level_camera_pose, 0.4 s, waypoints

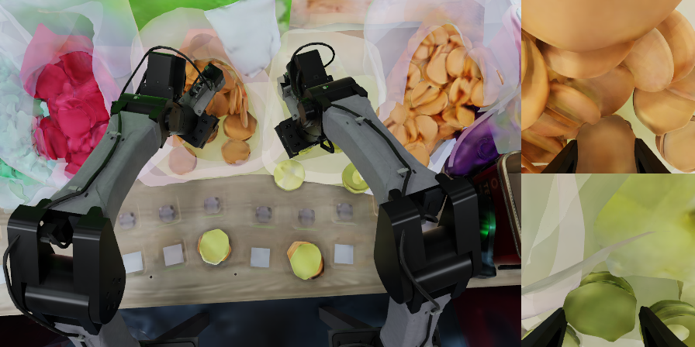R 82 732 282, -8 98 16, 90 0 44, 68. L -127 718 311, 24 91 34, 82 0 -58, 53. Camera 761, -1 96 27, 100 1 0
R521683321492598516590500544068 L468680328524591534582500442053

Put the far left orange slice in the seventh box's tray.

R520683322492598518590500544068 L474671314526591532578500438046
